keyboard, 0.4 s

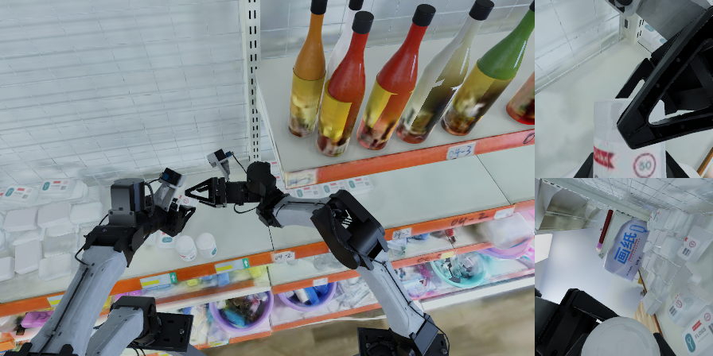R -181 725 428, -100 -4 -9, -7 93 36, 49. L -197 734 398, 43 64 64, 86 -7 -51, 47. Camera 885, 2 83 55, 100 -2 0

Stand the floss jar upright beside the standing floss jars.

R> d9 r4 i13 l8 x44 L> d12 f1 w6 i13 l8 z22
